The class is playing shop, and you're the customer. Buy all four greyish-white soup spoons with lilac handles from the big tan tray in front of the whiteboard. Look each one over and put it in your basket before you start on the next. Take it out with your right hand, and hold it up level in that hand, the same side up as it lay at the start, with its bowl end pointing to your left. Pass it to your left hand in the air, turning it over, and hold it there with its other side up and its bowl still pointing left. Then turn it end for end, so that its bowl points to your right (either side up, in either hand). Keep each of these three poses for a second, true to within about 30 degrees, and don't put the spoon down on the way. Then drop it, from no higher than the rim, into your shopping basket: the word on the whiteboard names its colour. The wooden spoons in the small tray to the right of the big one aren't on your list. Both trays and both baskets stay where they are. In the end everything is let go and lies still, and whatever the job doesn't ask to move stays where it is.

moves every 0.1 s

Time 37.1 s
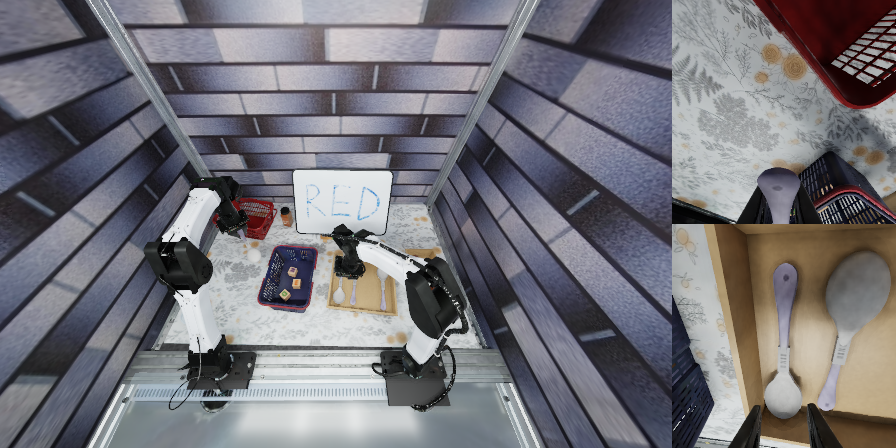C551 R507688326479598503597521491034 L405666364500600506575496566022

L497498500500416501490
L497498500500416501490
L497498500500439501490
L497498500500461501490
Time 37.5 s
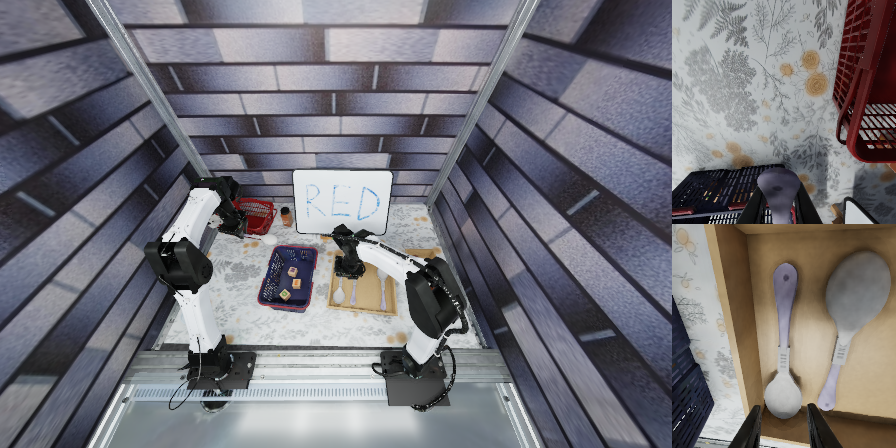C551 R507688326479598503597521491034 L405666365498600504516496599022

L496498500500479502490
L496498500500488502490
L496498500500493502490
L496498500500496502490
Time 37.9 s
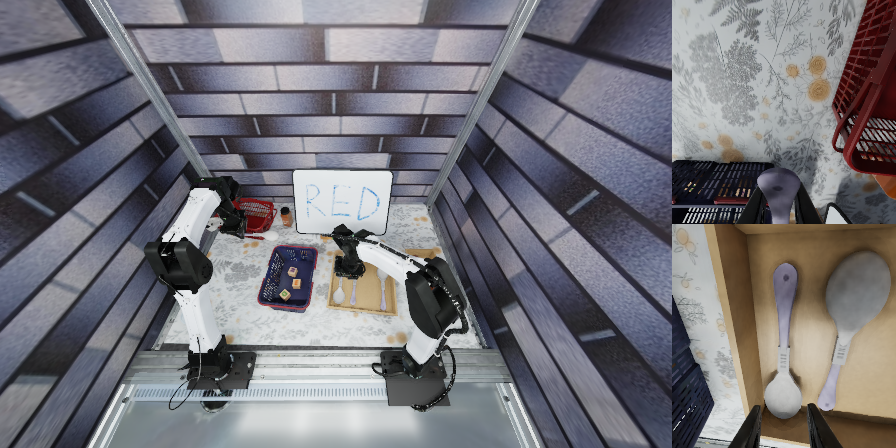C551 R507688326479598503597521491034 L405666365498600503503497600022

L496498500500498502490
L496498500
L496498500
L497498499
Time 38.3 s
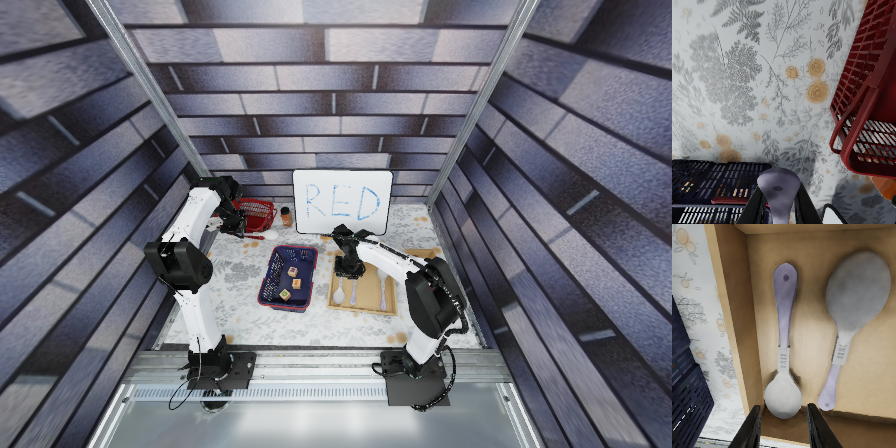C551 R507688326479598503597521491034 L404665365497600504502496600022

L498499499
hold
hold
hold
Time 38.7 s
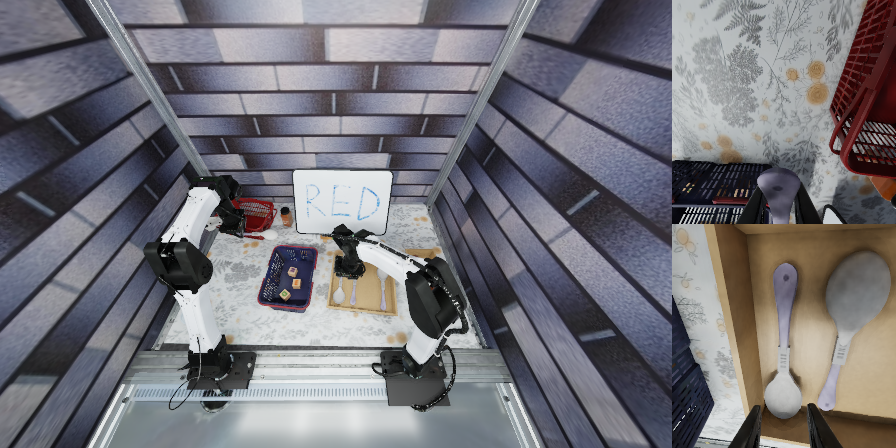C551 R507688326479598503597521491034 L404665365496600504502496600022

hold
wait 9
L493499513504501500490
L486499527507501501490
L487499525506501501490
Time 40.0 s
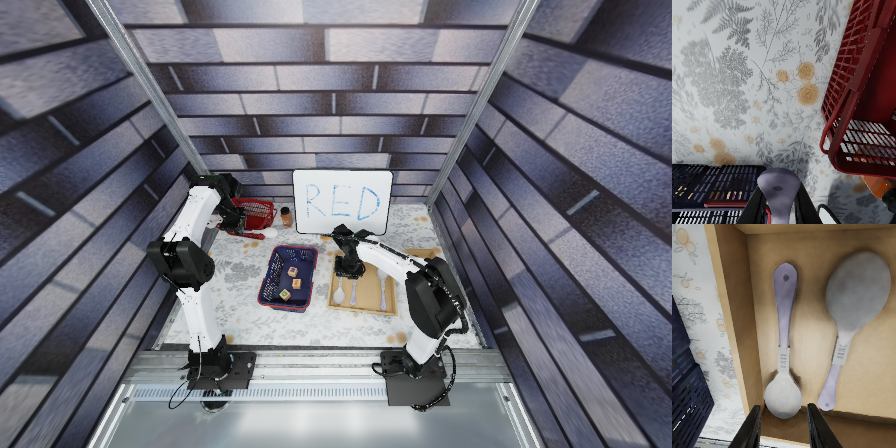C551 R507688326479598503597521491034 L403665369496600507503493600022

L482500528509501502490
L480499530512501502490
L480496535515501503490
L477495543518502503490
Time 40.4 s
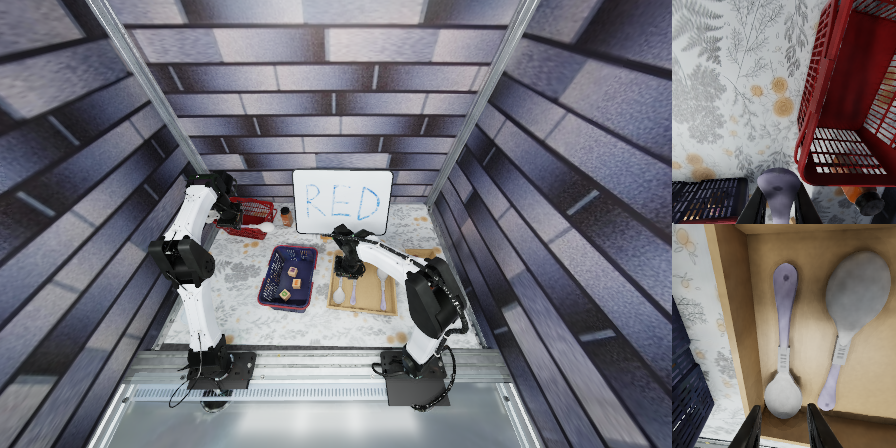C551 R507688326479598503597521491034 L398665377494599516504484599022

L476495547520502504490
L478496545519502504490
L477496548520502505490
L476495550521503506490
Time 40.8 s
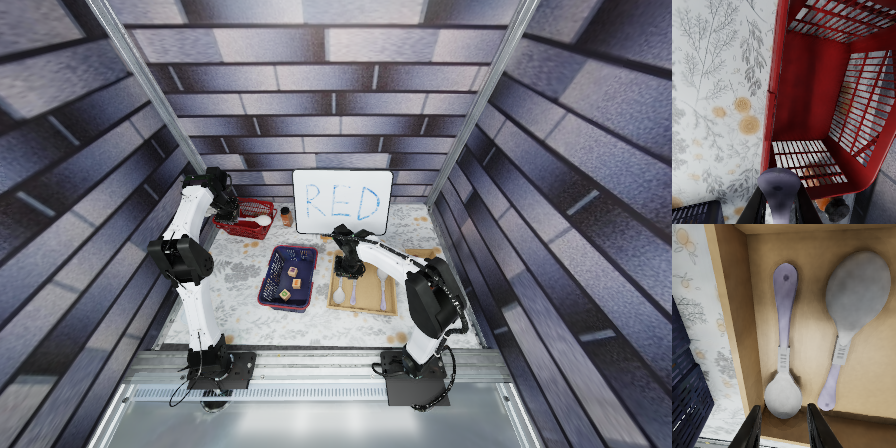C551 R507688326479598503597521491034 L392665388492595530506470595022

L476495550521503506490
L474494552522503506490
L473494553522503507490
L474495552522503507490
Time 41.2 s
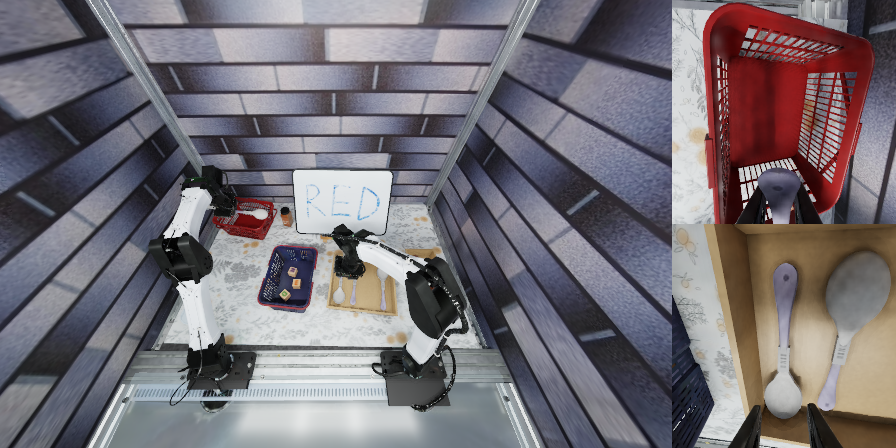C551 R507688326479598503597521491034 L385665400489589545510456589022

L475501553521504508490
L475504553520505508490
L476508550518505508490
L481519540513504506490
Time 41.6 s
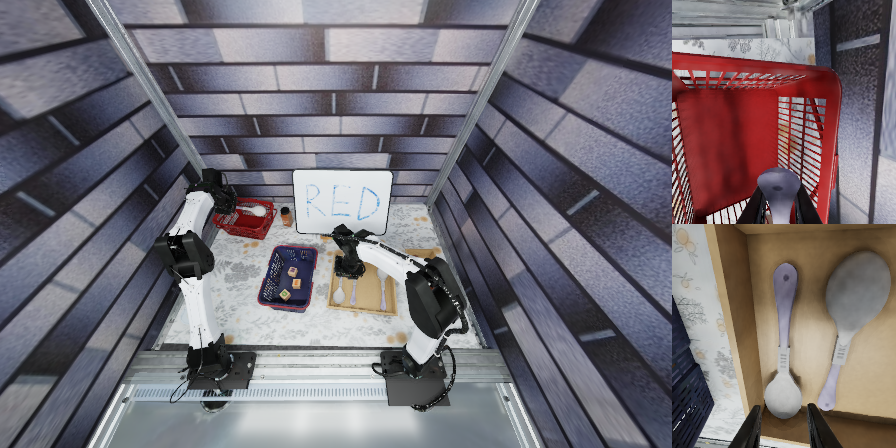C551 R507688326479598503597521491034 L379671412486582555517447583022

L485523532509503504490
L489522526507502503490
L492524520504501502490
L494524516503501501490
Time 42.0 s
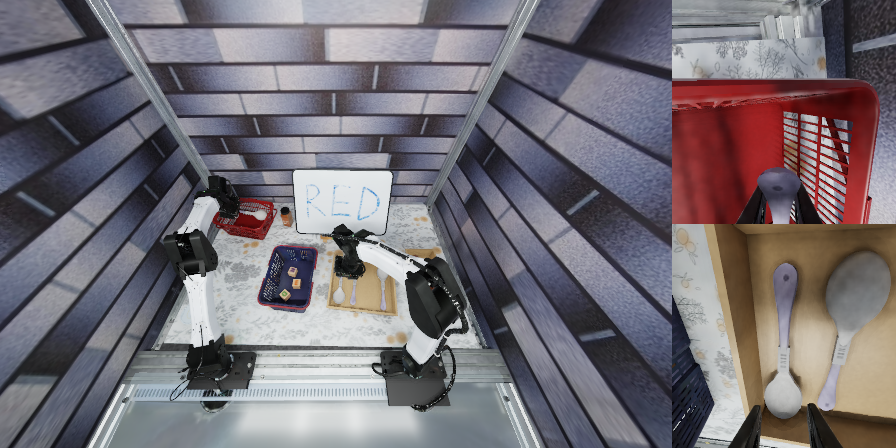C551 R507688326479598503597521491034 L377683416486583554519448584022

R498512501 L494514514504500501490
R496522502 L494505513506500501490
R497524501 L494497513507500501490
R498528500 L495495512507500501490
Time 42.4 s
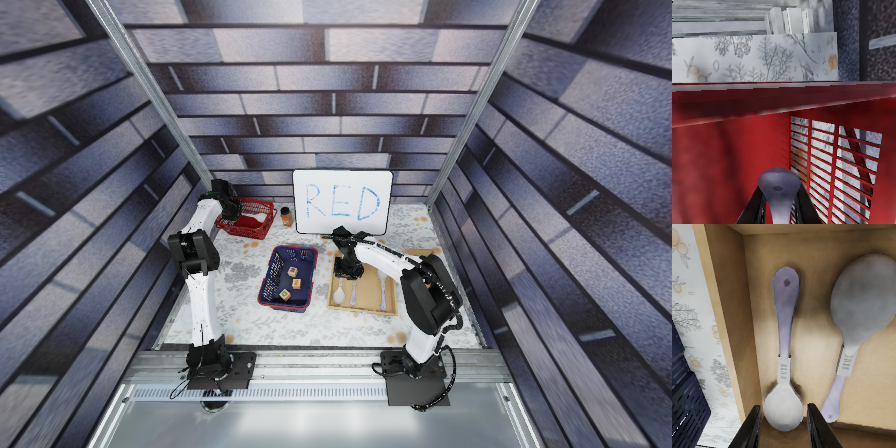C551 R506692327480598503597521491034 L377687417486583554519449584022

R497525500500501500500 L495496509505500501490
R497523500 L495497508505500501490
R497522499 L495497508505500501490
R497516498 L495497508504500501490
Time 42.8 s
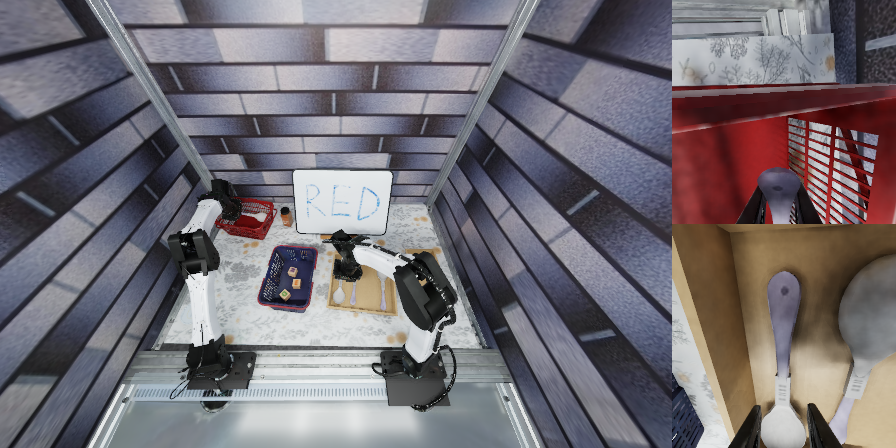C551 R505697327479598504597521490034 L377687418486582555519448583022

R497515497 L496497507504500501516
R498514496 L497497505503500500516
R499516495 L498498504502500500514
R500516495
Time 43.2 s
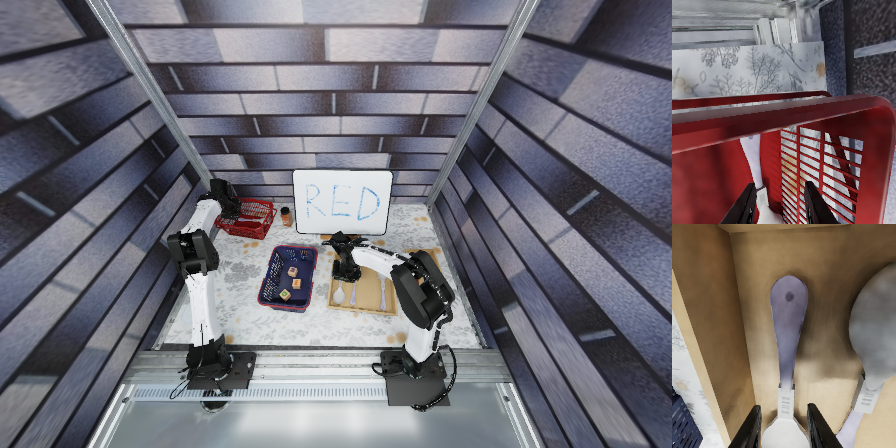C551 R504700328479598504597522490034 L376686419485580558519445581036

R500515495
R499514495
R500512495
R500510494
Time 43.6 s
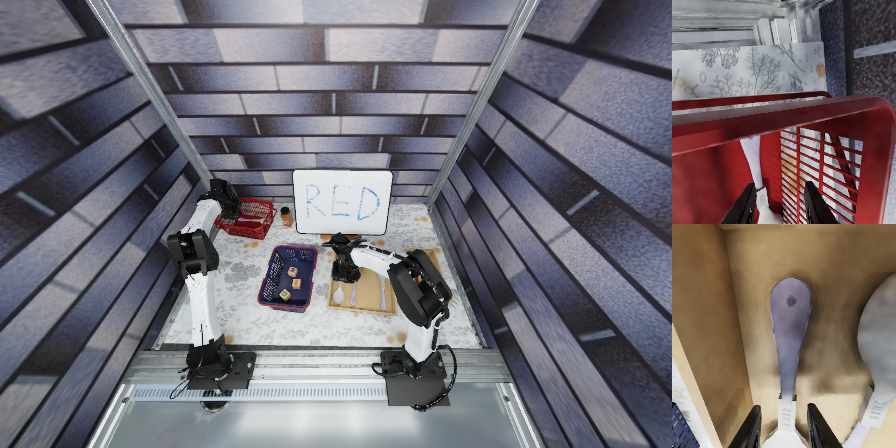C551 R504702328479598505597522490034 L376686419485580558519445581036

R501508494
R502508494
R502508493
R502508493 L501498500
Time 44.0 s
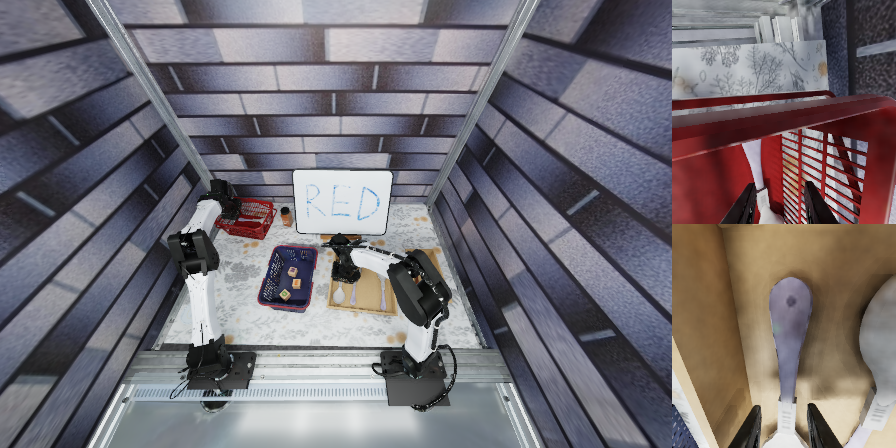C551 R504702328479598504597522490034 L376686419486581558519445581036

R501506494 L501498500
R501503497
R500501499
R501501500
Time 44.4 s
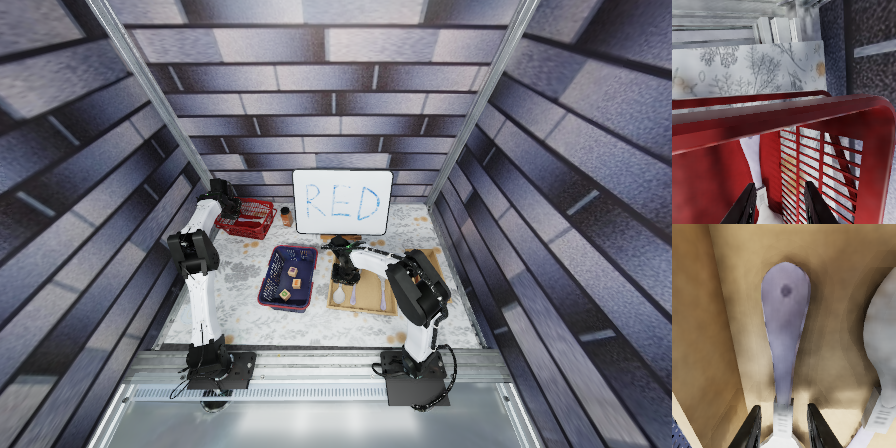C551 R504704326479598503597521490034 L376686419486580558519445581036

hold
hold
hold
R500500500500500500466
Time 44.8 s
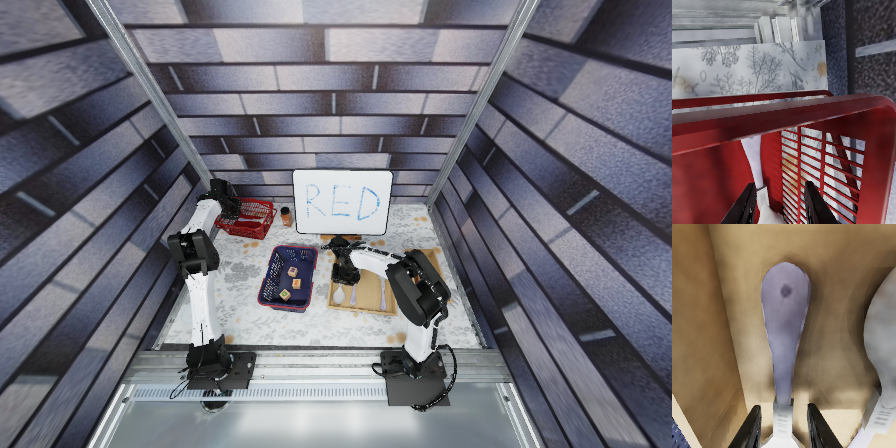C551 R504704326479598503597521490027 L376686419486581557519446582036

R500500500500500500466
R500500500500500500481
R501500500500500500481
R500500500500500500481
R502490502 L500491500502500500500
R505481505 L500482500503500501500
R508462508 L501467499505500501500
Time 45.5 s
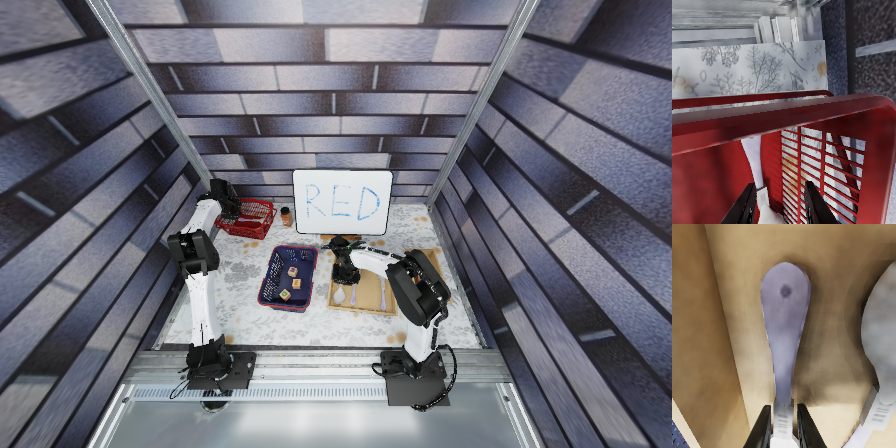C551 R505703326480598502597520490020 L376686419486581557519446582036

R509444512 L502453498507500501500
R515431513502503498490 L505440493507500501500
R521425509501505495490 L508428488508500502500
R531435502500507492490 L512428483506500501500
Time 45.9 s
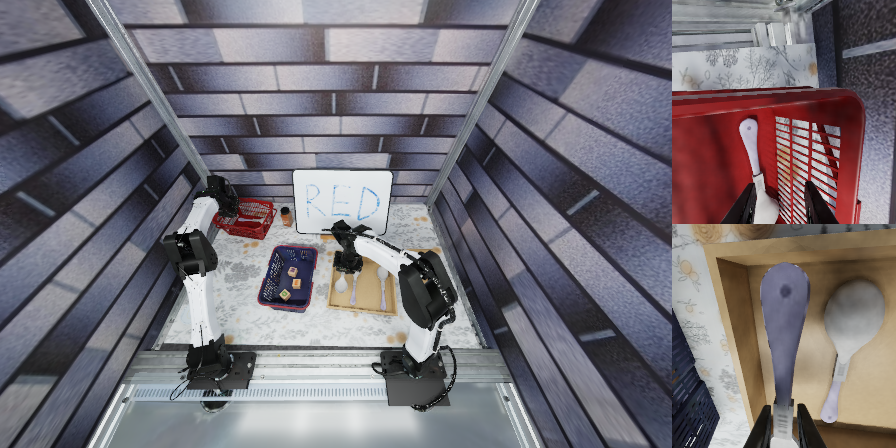C551 R507686332482598504597519487020 L376678418485580559520444580036

R540448496498510490490 L516437478503500501500
R542461492497510489490 L517455476499499500500
R541469494497511491490 L517472474497499499500
R537474496499511493490 L514480474497498500500
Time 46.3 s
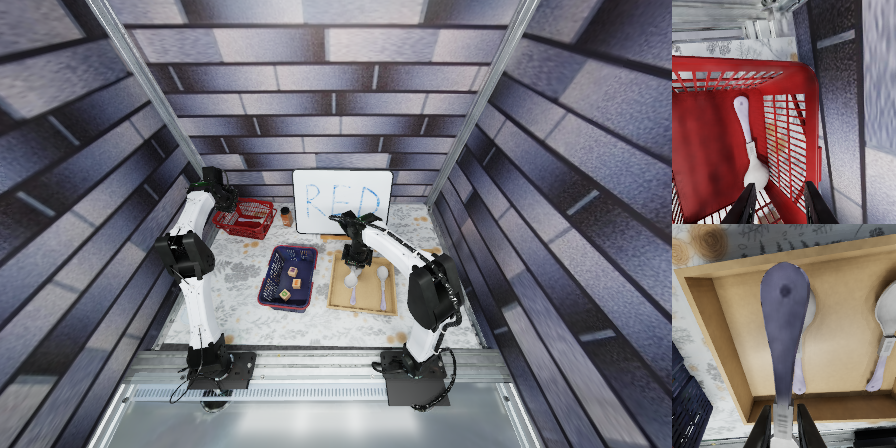C551 R518678330492600501597508477020 L382667413487580559522444580036

R535477497501510495490 L511481475498497500500
R530477498502509496490 L508476479500497501500
R524479499503507497490 L507473484502497501500
R517483498502505498490 L504475487503497501500
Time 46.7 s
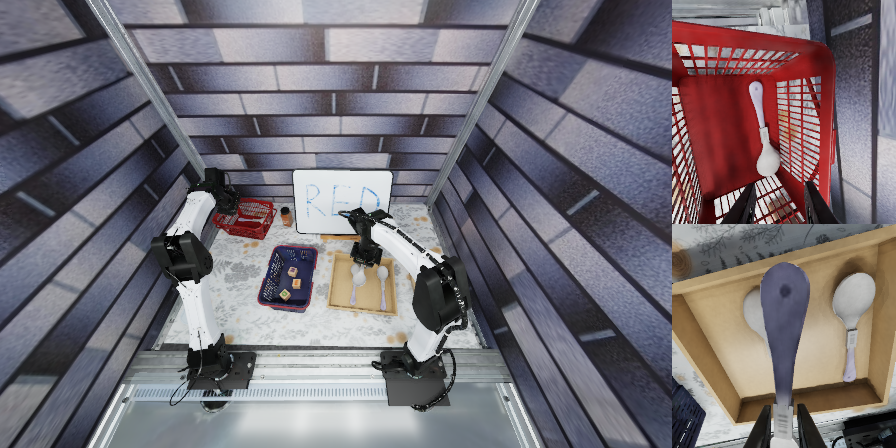C551 R525675330496600500595504469020 L385667408488582556521447582036

R511485499502513498490 L503477487503497501500
R508485499503519499490 L503479487503497501500
R506485499503525499490 L504478488504497501500
R506485500504528500490 L505476489505497501500
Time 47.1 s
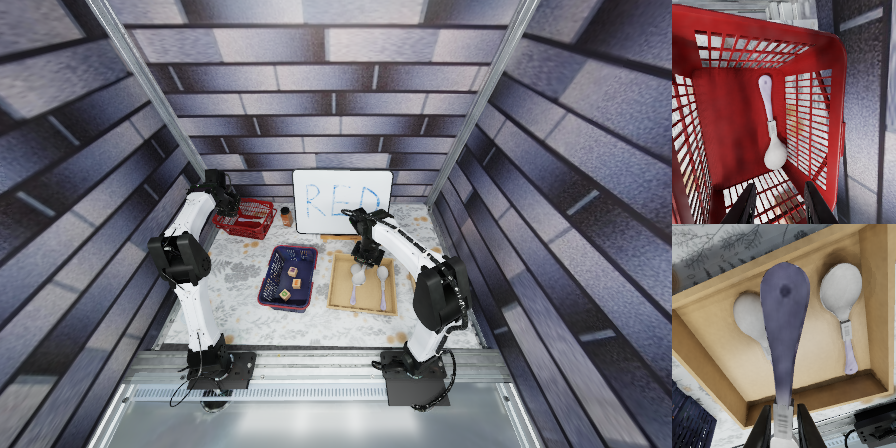C551 R526675329497600500589502454020 L387667404488584554521449584036

R505486500503529500490 L505474491506497502500
R505486500503527500490 L503474492506497502500
R505486500503543500490 L501475495506497502500
R505486500503559499490 L499477497506497501500
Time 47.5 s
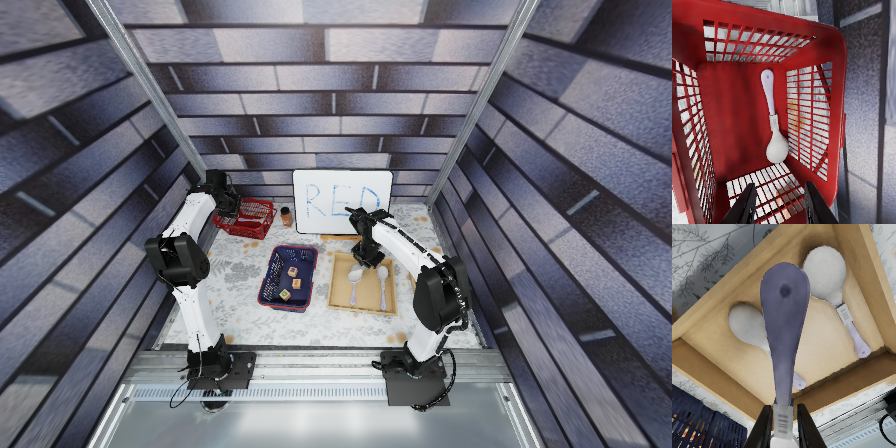C551 R524675329499600501570501429020 L388666403488583554521449583036

R505486500503572499490 L498479497505497501500
R505486500503579499490 L498479497505497501500
R505486500503559499490 L499479497505498501500
R505486500503538500490 L499479497505498501500
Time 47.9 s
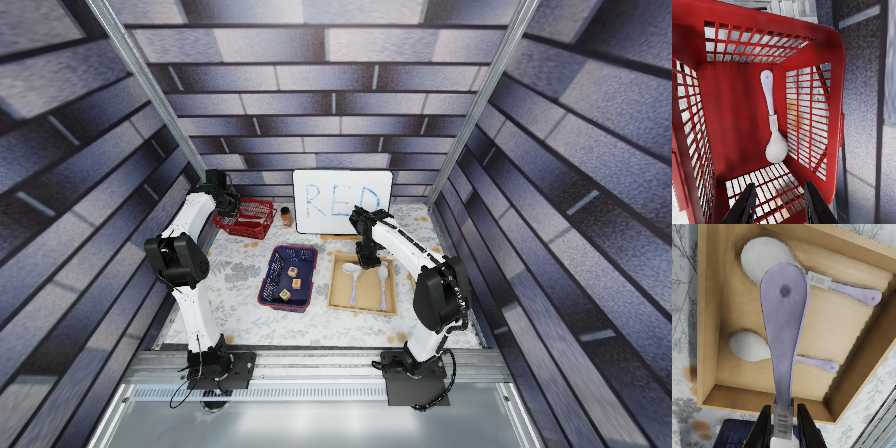C551 R522675329502600501515500401020 L388665403487583555520448583036

R505486500503520500490 L499480498505498501500
R505486500503511500490 L499486499504498501500
R505486500503506500490 L499495500
R505486500503504500490 L500504500
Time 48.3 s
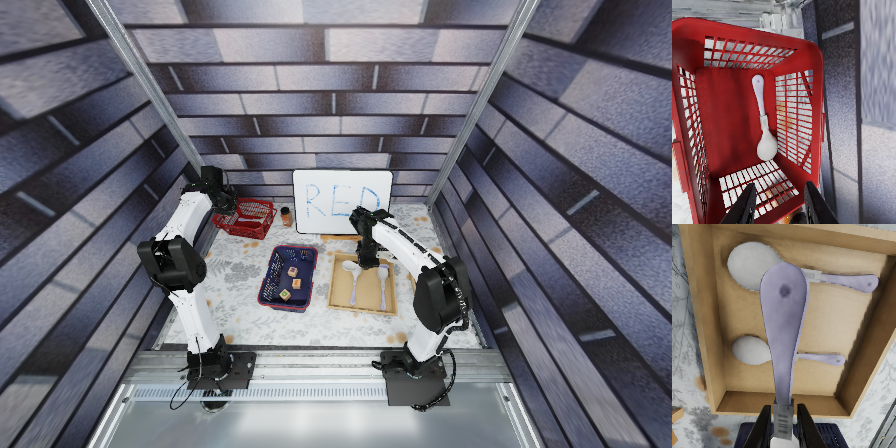C551 R522674330502600501503501400020 L388659402485580559519444581036

R505487500503502500490 L501506500
R504490500 L501506500
R503494500 L500505501
L500505500
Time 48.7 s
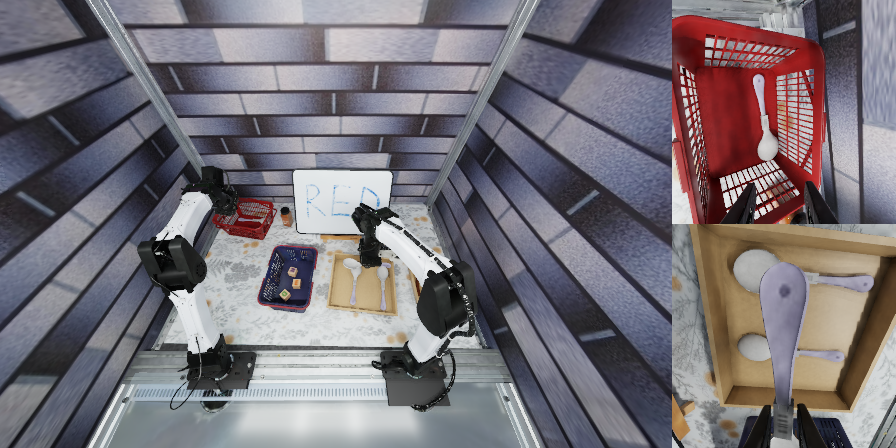C551 R523671330502600503501503400020 L388659402485580558519444581036

L500504500
L500504501
L500504501
L500504500
L500504500
L500504501
L500504501
L500504500
L500503500
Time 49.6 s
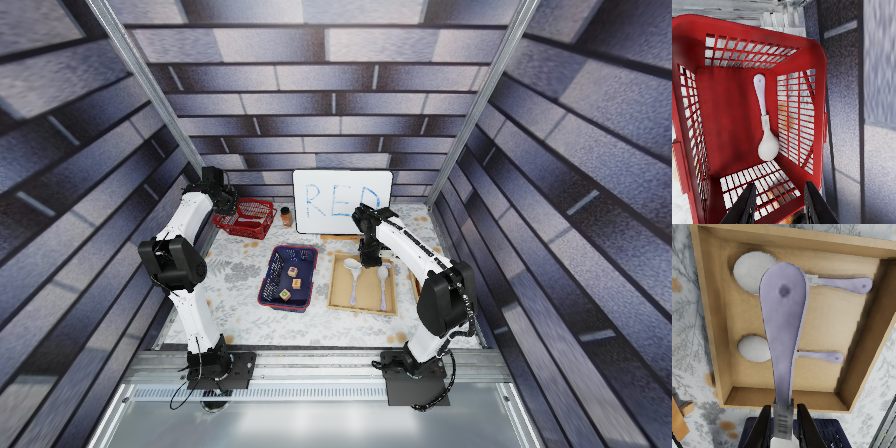C551 R523671330502600503501503400020 L388660402485580558519445581036

hold
hold
hold
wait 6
R493493500505495505490 L503490498505502495500
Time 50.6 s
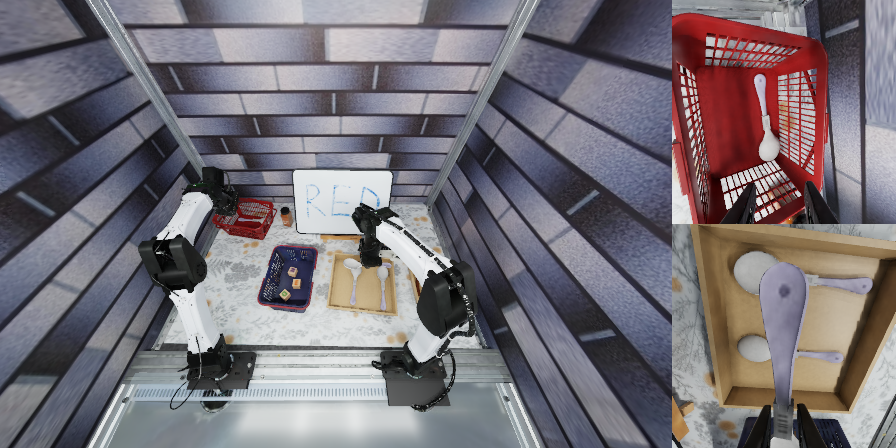C551 R523671330502600503502503400020 L388661402486580558519445581036

R486485500510490510490 L507481496511503489500
R480478498514486515490 L516471490516506485500
R477473495516484518490 L521452487522507483500
R474475495515483518490 L528438487527509483506
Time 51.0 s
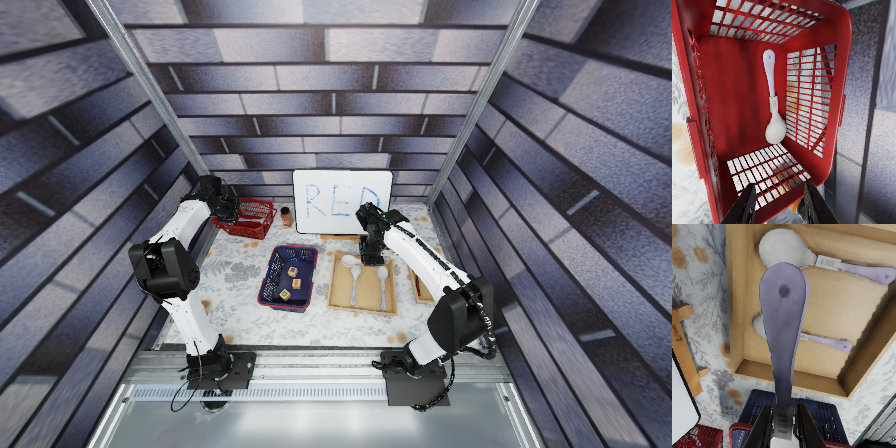C551 R520664330490598517511518402020 L393662396498579562515439578037

R472479496515482518490 L534437487528511483506
R476488496510485514490 L528450492523510487500
R476489497510485513490 L530459490520511488500
R475487498511485514490 L533464487519512489500
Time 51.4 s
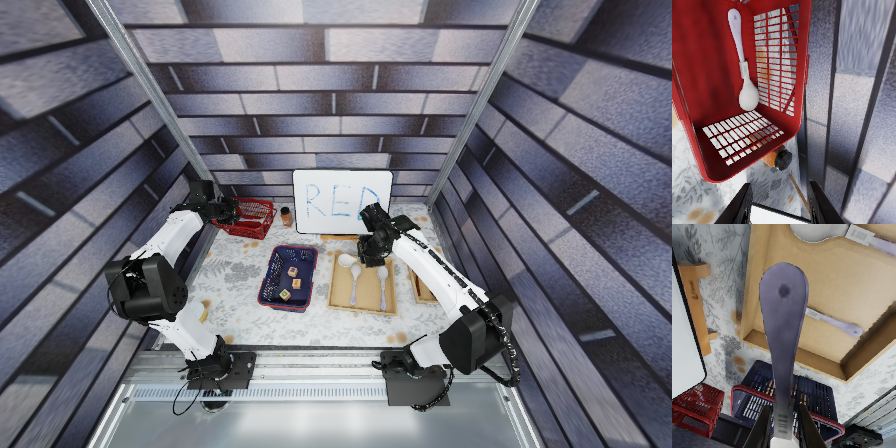C551 R516660330476594526520531407020 L401654392513567573511425566041

R476487497511486513490 L532467484517512490500
R475485496512486514490 L535462482518513490506
R475484497513485515490 L539458482520514490506
R476486497512485515490 L539462480518514490500
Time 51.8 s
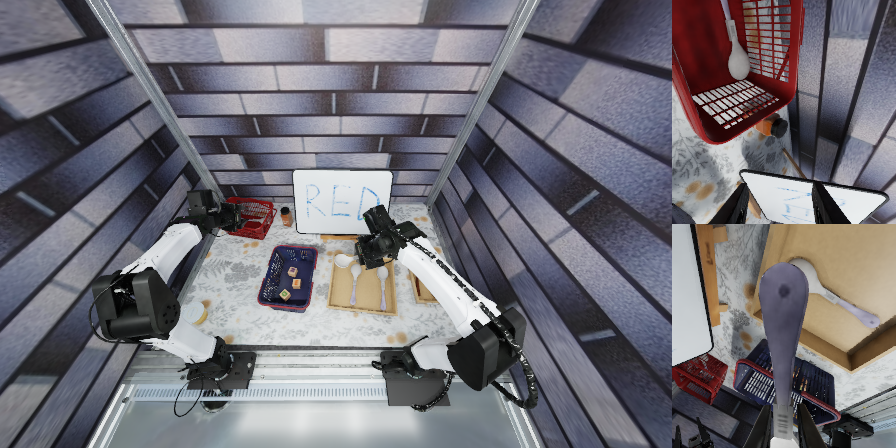C551 R512656329464588532527542413020 L410651384527558577510419557046

R475485498513485515490 L540464479517515490500
R474483499514485516490 L541464478518516490500
R475484499514486515490 L539467478517516491500
R475482499514485516490 L541468476516517491506
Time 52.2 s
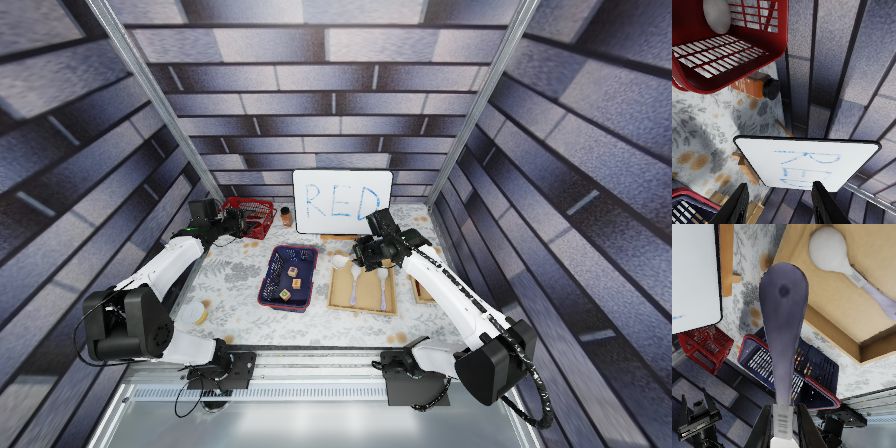C551 R507654328451580535531554421020 L421648377541548577509413549048

R474481499515484516490 L541467475517518491506
R475482499514485516490 L538469476516517491500
R475482498515484516490 L539469474516518491500
R474480498516484517490 L541469474516519491500
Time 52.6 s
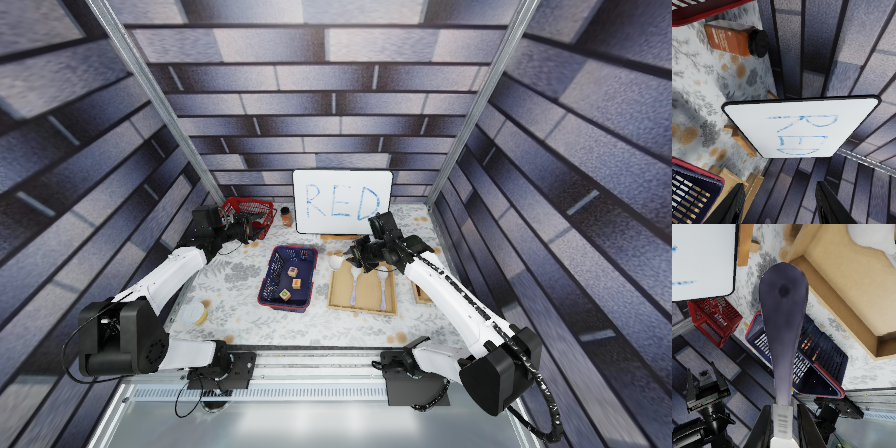C551 R502651328439570536533564431020 L432645370556538574508409541052

R476481499515485516490 L536470476515518492500
R476479499517484517490 L538471474515519492506
R475478498518483519490 L538471472515520491506
R478480498516485517490 L533474474514518493500
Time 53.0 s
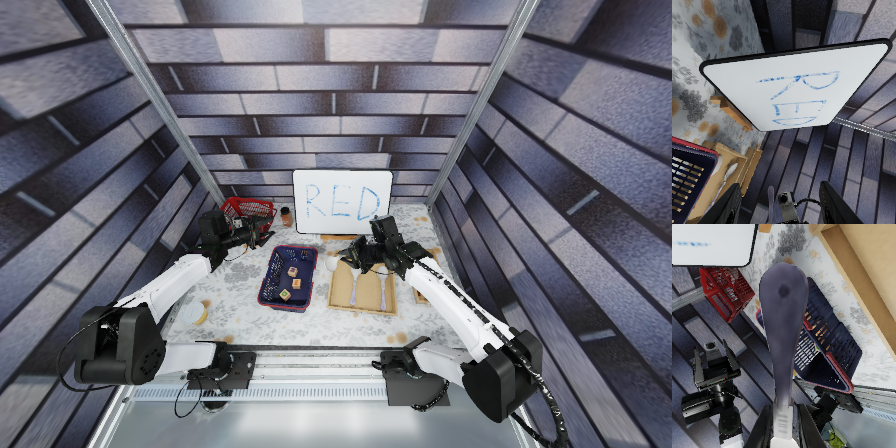C551 R497650328427559535532575442020 L443644363570529566508406533057

R477478497518484518490 L535473473514519492500
R475475497520483519490 L537472472516521492500
R479478497517485516490 L530474475514518493500
R478476496518484518490 L531475474514520493505
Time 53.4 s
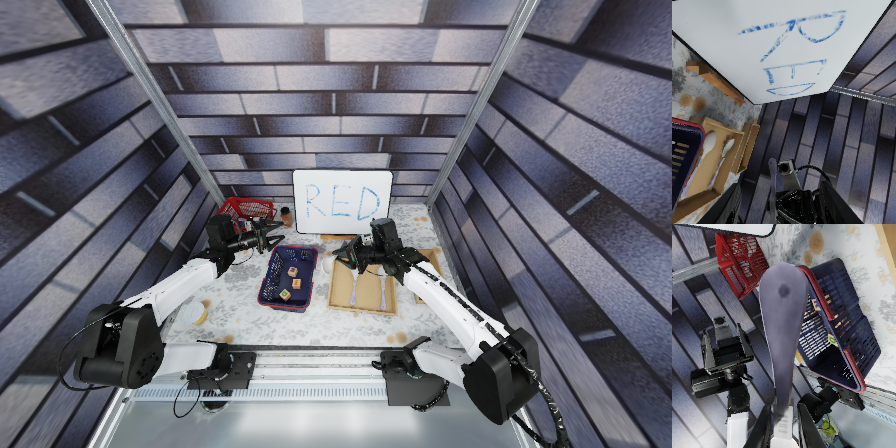C551 R492647328417546533529584454020 L453642356581520555507404526058

R477475496520482519490 L532476473514521492505
R475479494522480521490 L537480471514525492500
R473480493523479522490 L539484470514527491500
R473481493523479522490 L535486473513527492500
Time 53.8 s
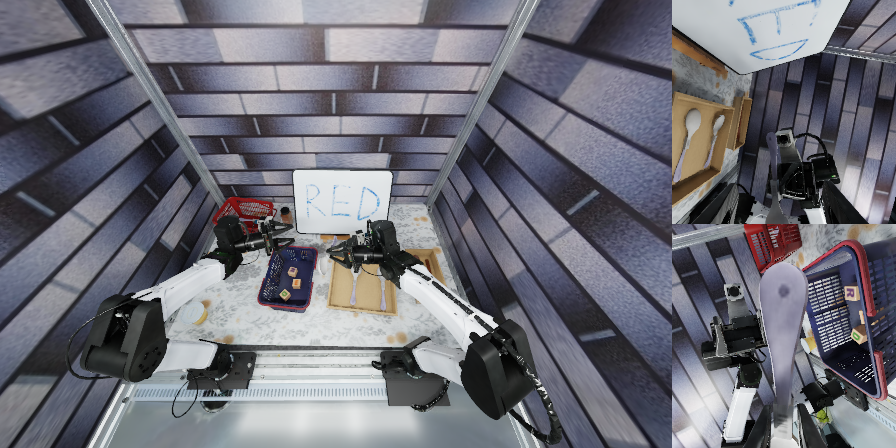C551 R486645328408528526520593470020 L464639350592510537504401516061

R473480492524478522490 L533485474514527492500
R475478490523479522490 L529484477514526493500
R477478487522480521490 L526481481515524493500
R481480485519482518490 L523478486515519494500
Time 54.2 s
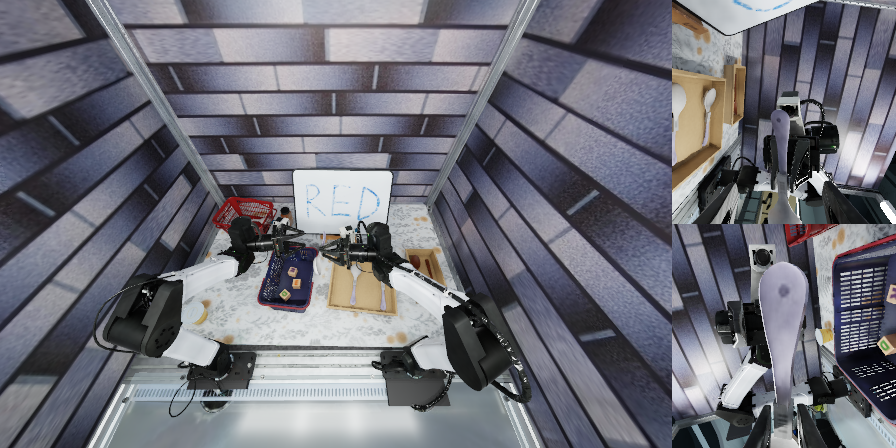C551 R480644329402509515508599487020 L474641344599504516502401511061

R485481485517484515490 L522477489514516494500
R491483485514488511490 L515479491512511495500
R494487485510491508490 L514482493510507496500
R496491485507493505490 L512483494508505497500
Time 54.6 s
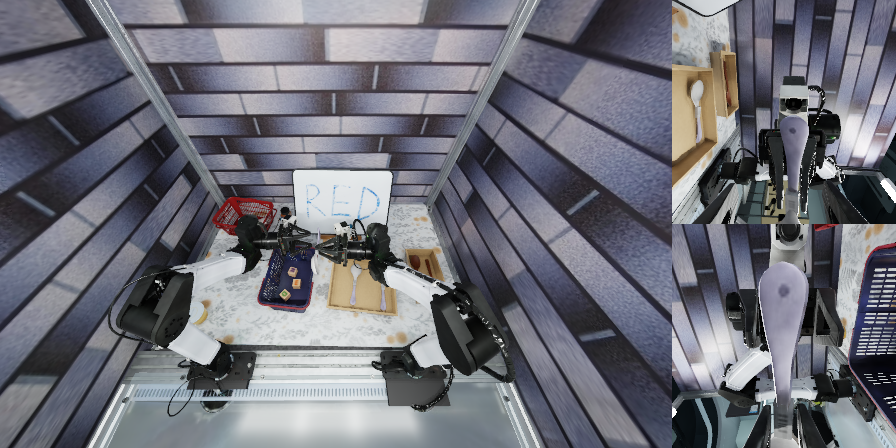C551 R477640329400500509500600497020 L479639342600500507499400506061

R497495486505494504490 L514484495507504498500
R497498487504494503490 L513485498506502498500
R497499487503494502490 L511487500506501498500
R498499490503495502490 L510489501505500499500
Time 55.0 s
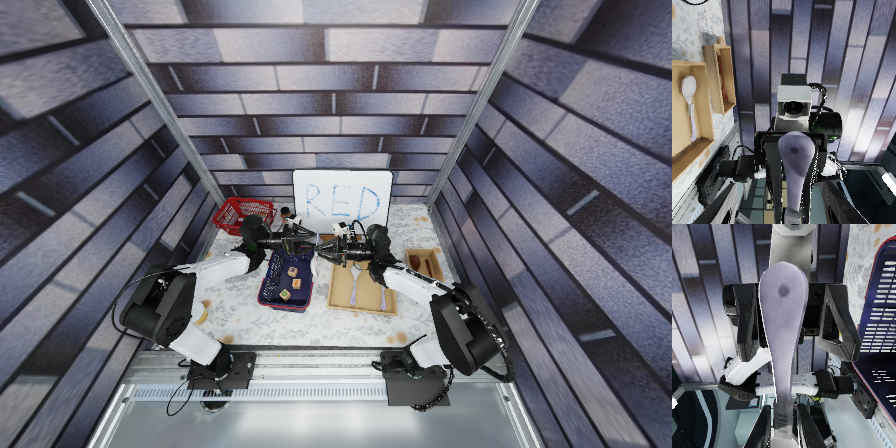C551 R477640327400498506498600500020 L483638341600499504499400504061

R499499494502497501490 L509489502505500498500
R500500498 L510488501505500498500
L507489501505500498500
L504488501505500498500
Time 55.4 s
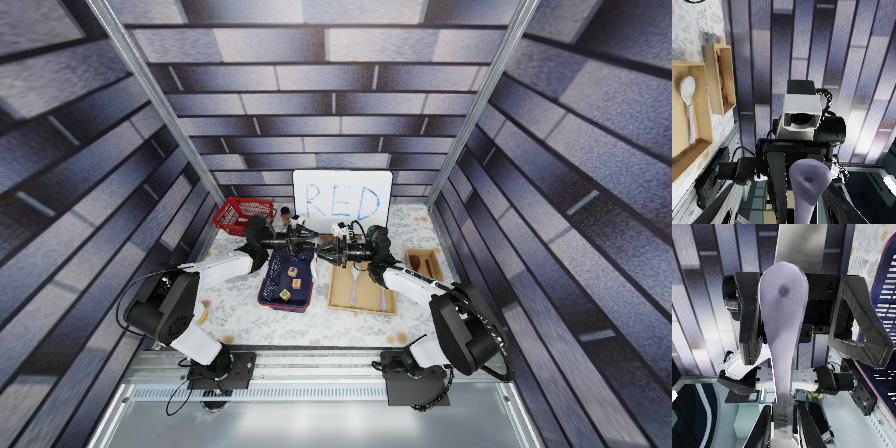C551 R477639326400497503497600501020 L485639341600500504499400505061

L502486501506500498500
L501486501506500498500
L501486501506501498500
L501486501506501498500
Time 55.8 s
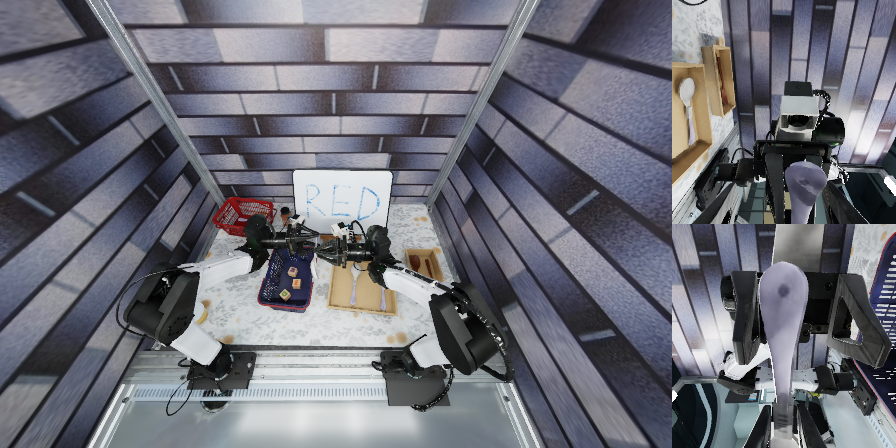C551 R477639326400497503497600501020 L485638341600499505499400504061

L501488500505501498500
L500492499504501499500
L500496498
L500496498
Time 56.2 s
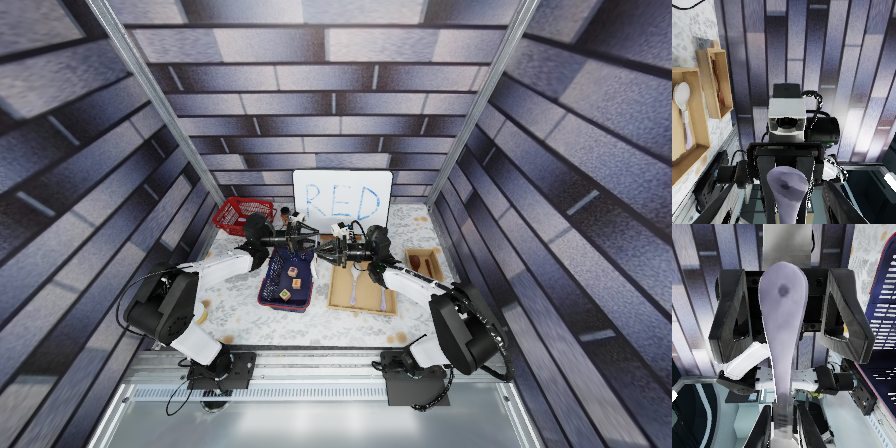C551 R477639326400497503497600501020 L486636342600498505498400501061

L500497499
L500497499
L500498499
L500498498
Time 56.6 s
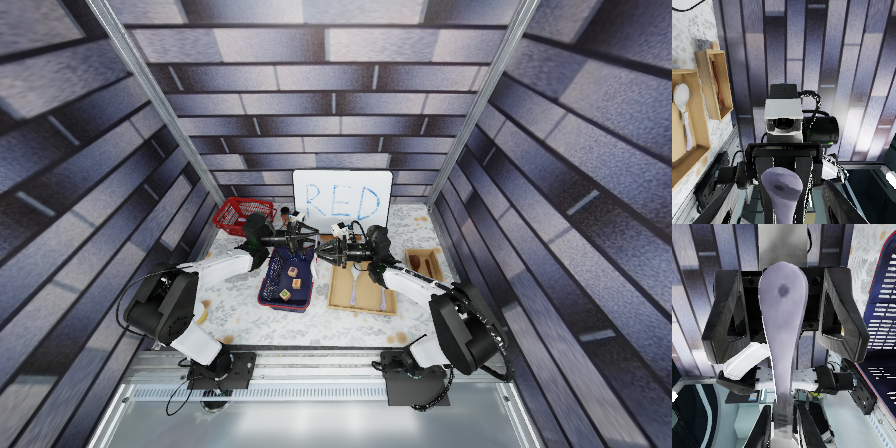C551 R477640326400497503497600501020 L486636342600498505498400500061

L500499498
L500499498
L500499498
hold
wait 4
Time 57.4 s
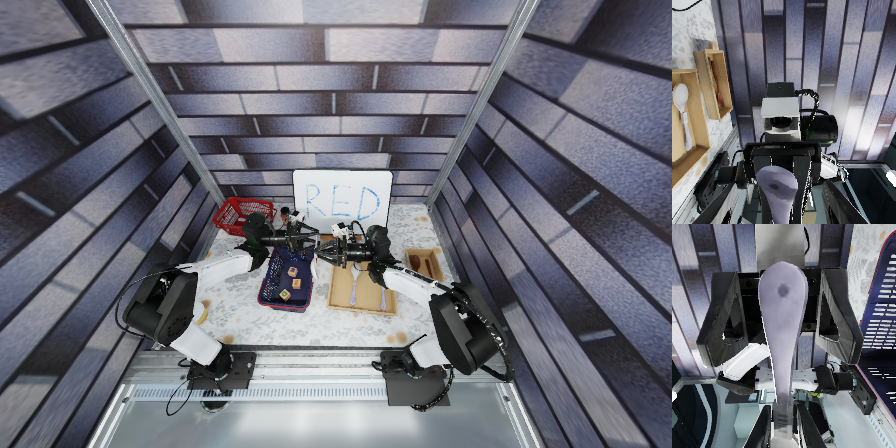C551 R477640326400497503497600501020 L486635341600498504498400499061

hold
hold
hold
L499501500499500500460
L499501500499500500460
